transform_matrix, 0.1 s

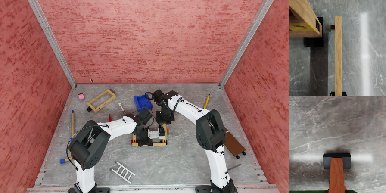R 360 -76 65, 0 1 -100, 1 -100 -1, 16. L 242 2 48, -14 -47 -87, -99 2 15, 6. Camera -101 51 885, 63 -2 -77, -1 -100 1
right matrix: 1.000 0.005 0.001 0.360 0.005 -1.000 0.007 -0.076 0.001 -0.007 -1.000 0.065; gripper: 0.016
left matrix: 0.057 -0.988 -0.144 0.242 -0.881 0.019 -0.473 0.002 0.470 0.154 -0.869 0.048; gripper: 0.006

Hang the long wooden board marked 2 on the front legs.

right matrix: 1.000 0.003 0.001 0.359 0.003 -1.000 0.007 -0.077 0.001 -0.007 -1.000 0.063; gripper: 0.000
left matrix: 0.055 -0.989 -0.140 0.245 -0.874 0.020 -0.485 -0.002 0.482 0.149 -0.863 0.047; gripper: 0.000
